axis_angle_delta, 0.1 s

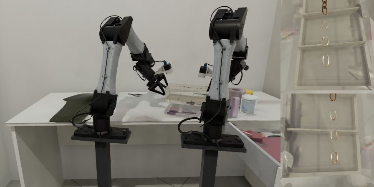R 299 -239 108, 27 53 -80, 96 -21 18, 83. L 344 -28 109, -3 -73 -69, -96 21 -18, 82. Camera -672 -40 363, 96 13 -26, 14 -99 0

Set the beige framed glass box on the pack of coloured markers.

right position: -1.5 3.2 1.5; rotation: 1.00 0.00 0.07 7.6; gripper: 8.2
left position: -2.8 -3.8 1.1; rotation: -0.74 0.15 -0.66 6.9; gripper: 8.1
